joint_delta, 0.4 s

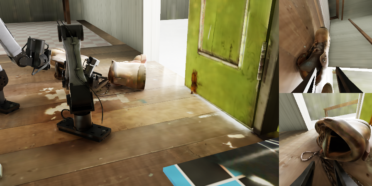R joints 45 132 51 70 65 21, 409 -30 53, 93 -36 -10, -37 -91 -17, 46. L joints -19 77 14 49 -47 -94, 331 253 140, 86 48 -17, 22 -4 97, 48. Camera -659 -795 493, 82 42 -38, 46 -89 0

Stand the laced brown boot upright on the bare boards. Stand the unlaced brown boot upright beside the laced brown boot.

R500500500500500500499 L492512504506497477501
